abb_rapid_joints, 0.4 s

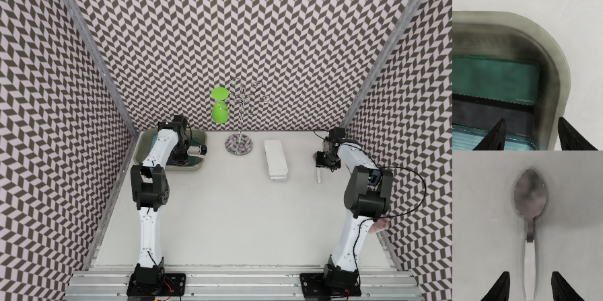R joints -11 123 98 -47 0 0, 480 -396 58, 31 -7 -95, -19 -98 1, 43. L joints -6 133 126 -72 0 82, 493 256 91, 17 -3 -98, -98 -5 -17, 52. Camera -117 57 897, 63 0 -77, 0 -100 0
T_ROB_R: MoveAbsJ [-10.5,123.1,98.3,-46.7,0.3,0.1], vmax, fine, tool0;
T_ROB_R: g_MoveTo 43.0;
T_ROB_L: MoveAbsJ [-5.9,132.9,125.5,-71.9,0.0,81.7], vmax, fine, tool0;
T_ROB_L: g_MoveTo 52.3;

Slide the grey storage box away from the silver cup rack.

T_ROB_R: g_MoveTo 42.0;
T_ROB_L: MoveAbsJ [-6.6,128.4,118.7,-70.9,0.5,84.4], vmax, fine, tool0;
T_ROB_L: g_MoveTo 51.4;
